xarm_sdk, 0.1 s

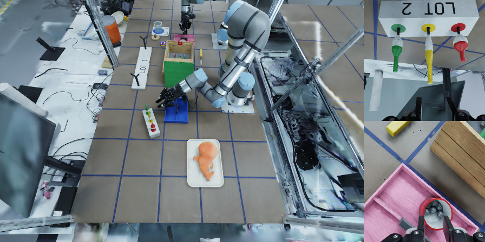R 407 -315 116, -3 33 -94, 75 63 20, 24. L 576 578 224, 81 32 -49, -37 93 0, 33. Camera 455 1131 1014, -2 -48 -87, -100 -1 3
right.set_servo_cartesian([407.4, -314.7, 116.4, 168.3, -15.6, 132.9])
right.set_gripper_position(239)
left.set_servo_cartesian([575.5, 577.7, 224.3, -179.6, 60.4, -158.2])
left.set_gripper_position(328)

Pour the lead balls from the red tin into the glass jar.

right.set_servo_cartesian([418.5, -301.2, 99.3, 171.2, -27.8, 109.0])
left.set_gripper_position(326)
